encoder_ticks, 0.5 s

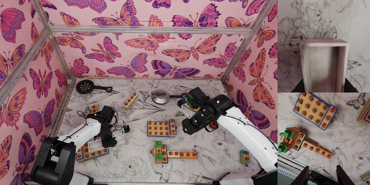R joints 29 81 81 -79 0 1, 233 -170 207, 17 10 -98, 50 -86 0, 48. L joints -17 84 47 -46 8 55, 235 204 45, 7 -18 -98, -96 -30 -1, 52. Camera -116 71 879, 64 -1 -77, 0 -100 1
2381,2964,2970,1149,2050,2055,48,1849,3005,2587,1523,2143,2672,52

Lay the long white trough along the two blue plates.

2212,2911,2931,1138,2053,2057,49,1815,3029,2731,1401,2140,2661,37
